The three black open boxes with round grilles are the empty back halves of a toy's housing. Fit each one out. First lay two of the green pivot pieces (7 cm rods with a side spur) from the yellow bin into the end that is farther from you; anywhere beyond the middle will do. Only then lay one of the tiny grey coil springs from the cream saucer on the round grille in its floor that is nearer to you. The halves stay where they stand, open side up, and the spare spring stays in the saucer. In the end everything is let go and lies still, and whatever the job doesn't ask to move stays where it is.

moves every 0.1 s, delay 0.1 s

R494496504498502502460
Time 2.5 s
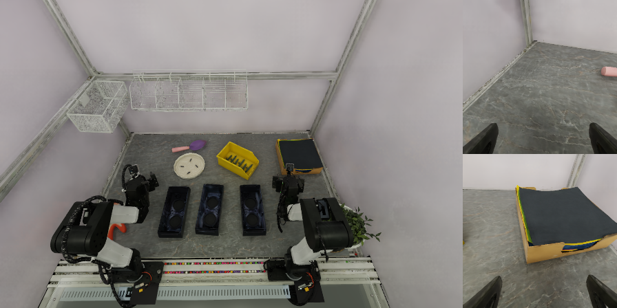C551 R567702377527535590596488476092 L391694370458531586590504542092

R489492508497505503460
R480495514491509506460
R472496518487513508469
R467499518482517510478
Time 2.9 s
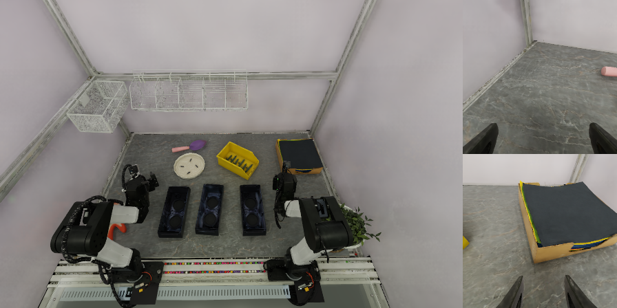C551 R562701381528541587596489475036 L391694370458531586590504542092

R467507513477520511493
R467516509473522512500
R467520505471523513500
R463520503469524515500
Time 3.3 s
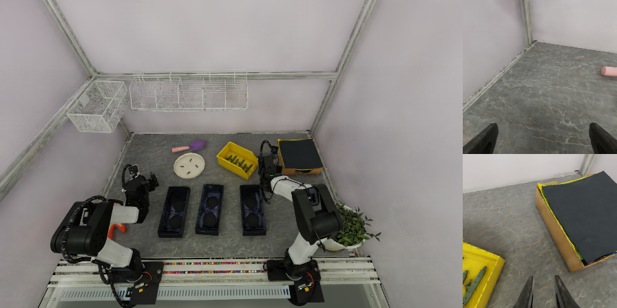C551 R547698392531557576593497464023 L391694370458531586590504542092

R459519501468524517500
R459518498469523517500
R460518493470521518500
R468519486473518515500
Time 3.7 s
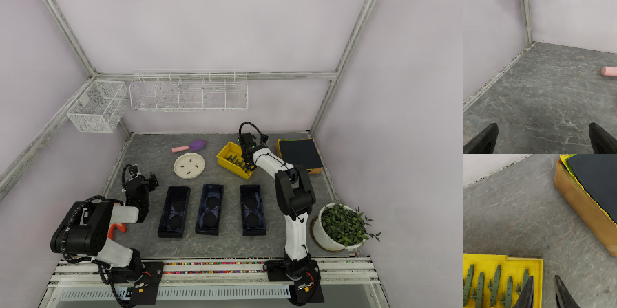C551 R531699402531578555584504446023 L391694370458531586590504542092

R474518483475515513500
R486519480480511508500
R493518481485508505500
R499515481489505502500
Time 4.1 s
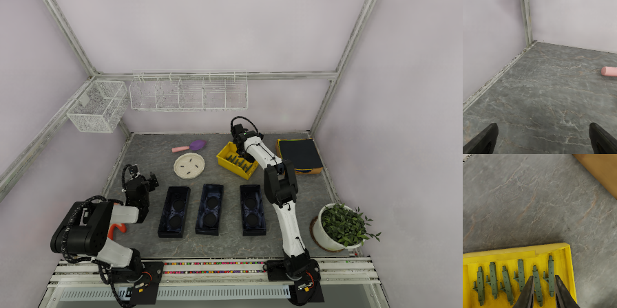C551 R522703404525589537575506435023 L391694370458531586590504542092

R500509486492503501500
R500504490495501500500
R500503492496501500500
R500503493496501499500
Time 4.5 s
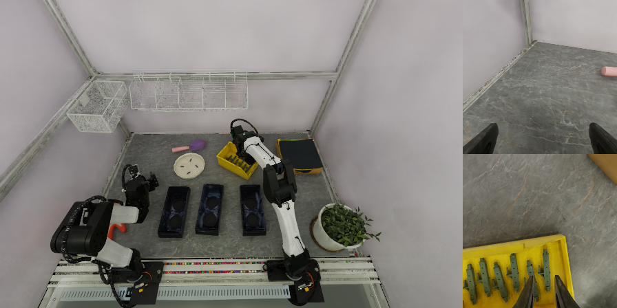C551 R522705402525591532574504432023 L391694370458531586590504542092

R500503493496501499500
R500502494497500499500
R500502495
R499502497
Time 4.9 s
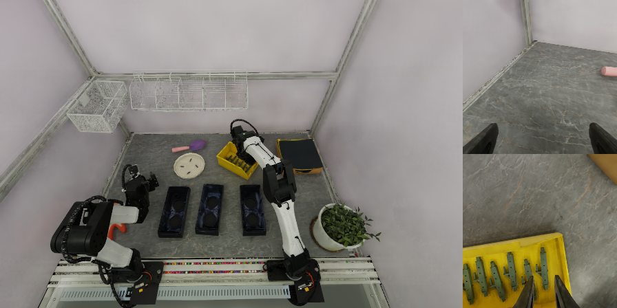C551 R522705400525592530573502432023 L391694370458531586590504542092

R499501498
R499501499
hold
hold
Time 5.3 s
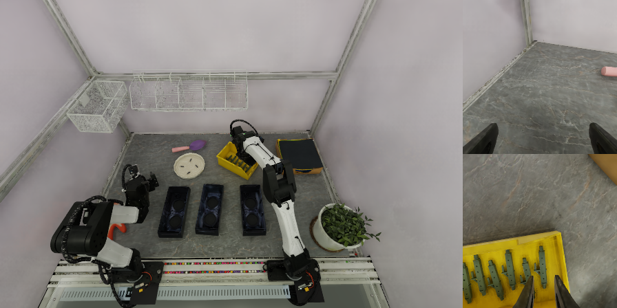C551 R522705400526592529573501432023 L391694370458531586590504542092

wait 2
R504506504497497503500
R508511509494494506500
R509513511493493507500
R510512511494493507500
R508511507496494505500
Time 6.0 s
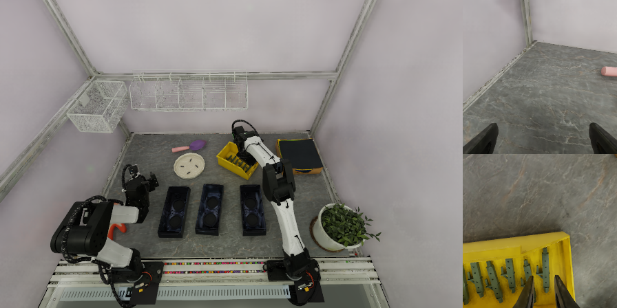C551 R522709401520595525576501435023 L391694370459531586590504542092

R503512503497495503500
R501513502499497502500
R500516502
R499514502
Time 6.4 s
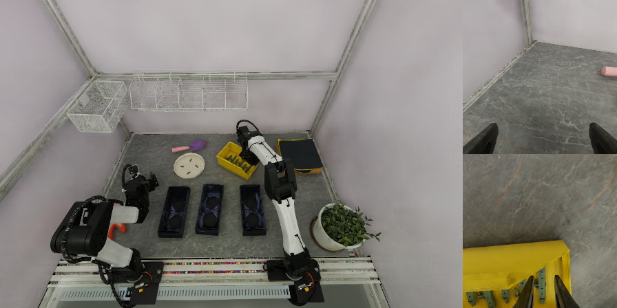C551 R524712401516596522578501437023 L391694370459531586590504542092

R496509504
R497505504
R497503503
R498501503
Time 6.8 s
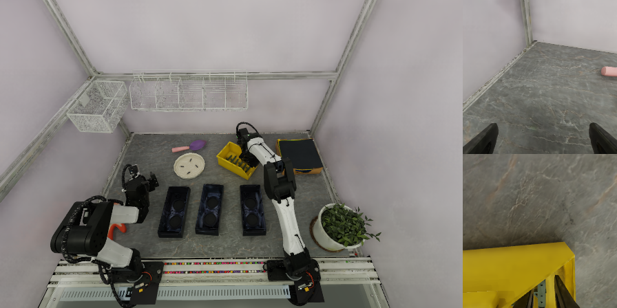C551 R524715401516596522578501437023 L391694370459531586590504542092

R498501503
R498501503
R499501502
R499507502
R499513501
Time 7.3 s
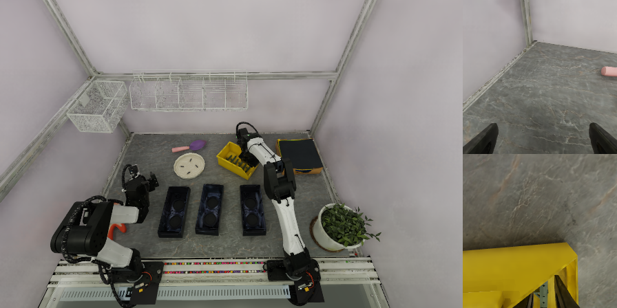C551 R523715402516596523578502437023 L391694370459531586590504542092

R500515500
R500513499
R500509500
R500507499
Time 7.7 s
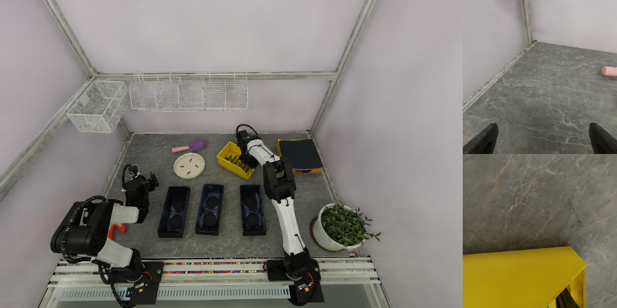C551 R523718402516596522578502437023 L391694370459531586590504542092

R500508499
R500508499
R500509499501500501485
R500510498500500501485
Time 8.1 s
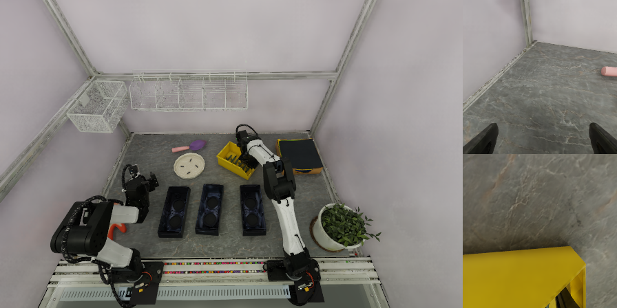C551 R524718402517596523578502437019 L391694370459531586590504542092

R499510499500500501493
R498511498
R498504499
R498498501
R498498501
R498499500
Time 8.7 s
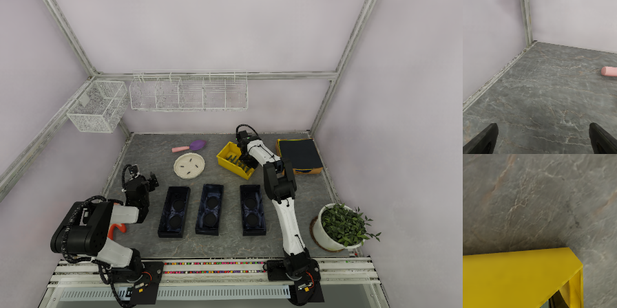C551 R524718402516596524578503437009 L391694370459531586590504542092

hold
hold
hold
hold
hold
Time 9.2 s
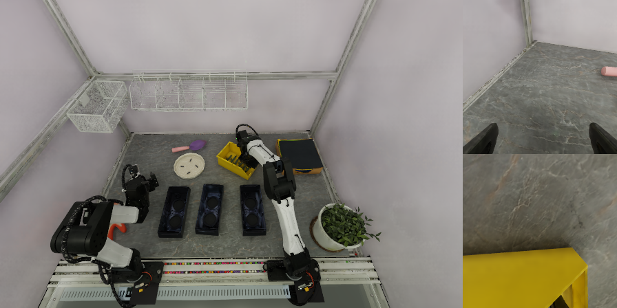C551 R523718402516596524578503437009 L391694370459531586590504542092

hold
hold
hold
R501499502
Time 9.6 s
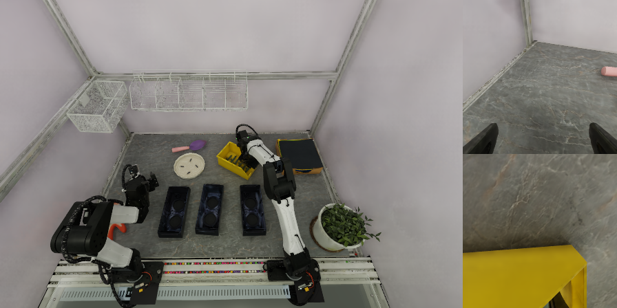C551 R523718402515596523578502437009 L391694370459531586590504542092

R501499502
R501499502
hold
hold
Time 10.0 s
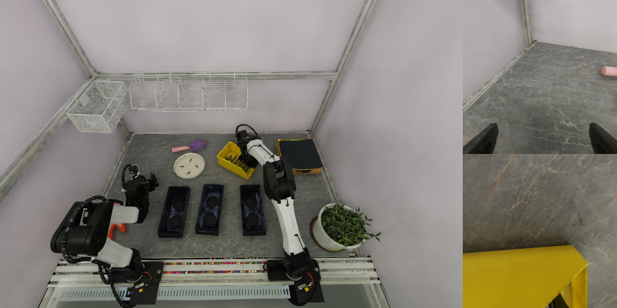C551 R523718402515596523578502437009 L391694370459531586590504542092

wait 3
R500492502502500500500
R499485503
R500470502503499501500
R501457502503498502500
R502445492500491506500
R502432485498484509500
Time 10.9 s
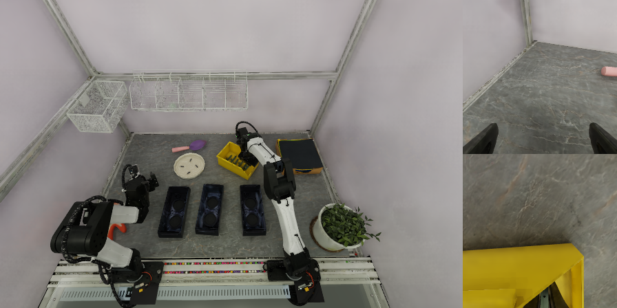C551 R522713403514596524579504438009 L391694370459531586590504542092

R488432472498479511500
R475434464499476512500
R452446456502478512500
R433459451504481511500
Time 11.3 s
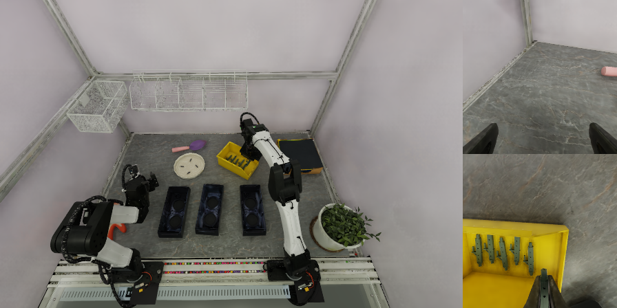C551 R520697397502597524587510451009 L391694370459531586590504542092

R421474451507484509500
R418480457511489508500
R421483464513494509500
R424482470515498509500
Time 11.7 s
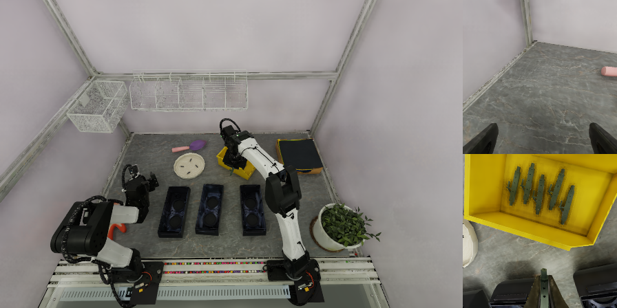C551 R496693380492597524594515470009 L391694370459531586590504542092

R424488473516501509500
R424495473516502508500
R422493474516503509500
R421490477517504510500
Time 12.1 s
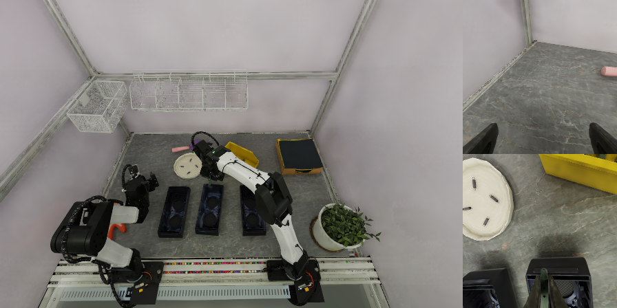C551 R471693367485593534595523478009 L391694370459531586590504542092

R421495478516505509500
R420498478516505509500
R429500478514505507500
R438500479513505506500
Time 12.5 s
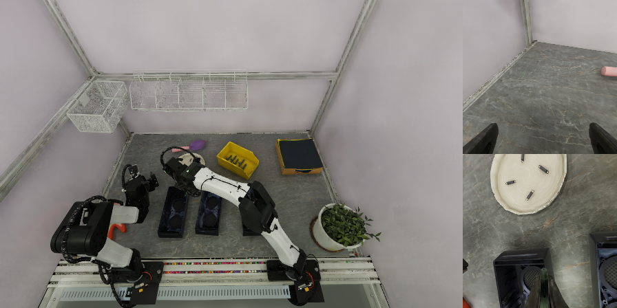C551 R445694356479587544594531484009 L391694370459531586590504542092

R455500488510505505500
R469502494508505503500
R486501500505504502500
R496498503504504501500
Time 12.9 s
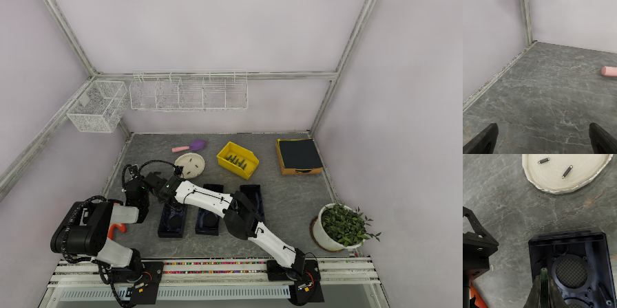C551 R428697350475582551592536486009 L391694370459531586590504542092

R501496503503503500500
R500495503503503501500
R499495503503502501500
R499495502503502501500
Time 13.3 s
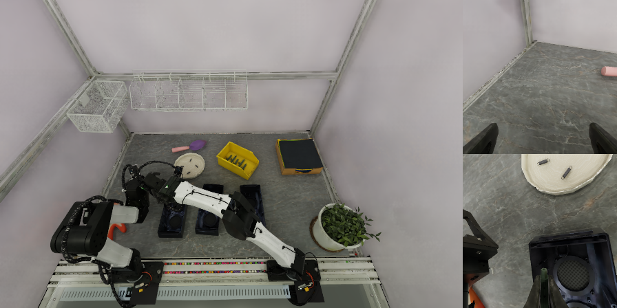C551 R428697351476582552592536485009 L391694370459531586590504542092

R498496502503501501500
R498496501
R497497500
R497498499
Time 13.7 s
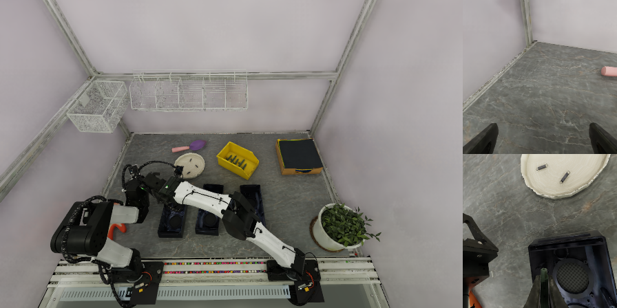C551 R429696351477581554592536484009 L391694370459531586590504542092

R498498499
hold
hold
hold
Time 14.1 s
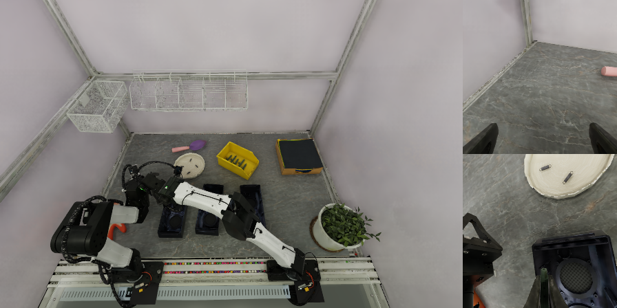C551 R428696351476580555591538485009 L391694370459531586590504542092

hold
hold
R501497500
R500497500
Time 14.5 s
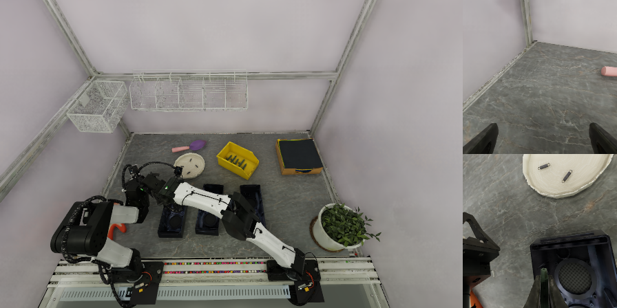C551 R428697351477580555592537484009 L391694370459531586590504542092

R500497500
R500497500
R500497500
R500497500
R500497500
R500497500
R500497500
R502498496499499502500
R505499492498498504500
R508505495497499505500
R505506501496500506500
R496512511497501507500
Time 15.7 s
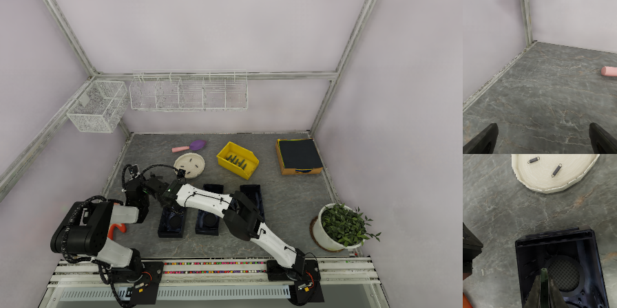C551 R432700349478582553592535484009 L391694370459531586590504542092

R491521515497501505500
R493530514497501502500
R496541509497500499500
R495540503497499498500
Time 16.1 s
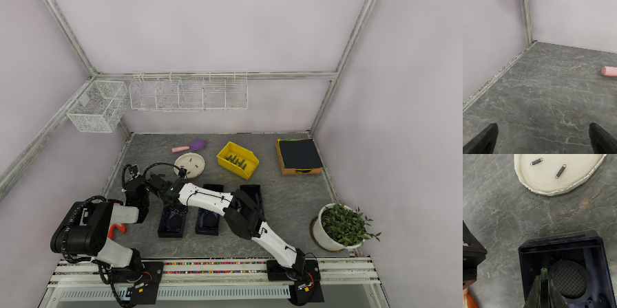C551 R431701352474581553590540483009 L391694370459531586590504542092

R494534500498499498500
R495526500
R497522501
R498522501
